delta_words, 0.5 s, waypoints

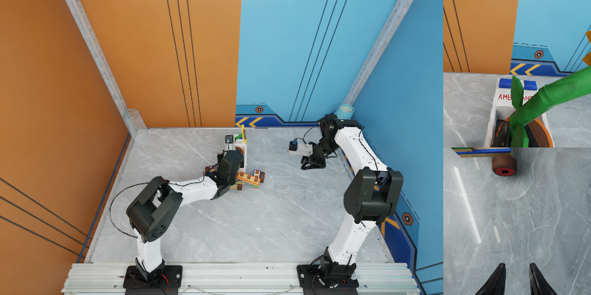R 335 713 511, -31 95 9, 25 -1 97, 27. L 41 681 575, 13 23 96, 99 -12 -10, 14. Camera 871, -1 76 65, 100 1 0

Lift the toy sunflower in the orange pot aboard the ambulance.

R right 0 tipaway 0 open 1 L left 1 down 19 near 4 tipnear 3 tipleft 3 open 15
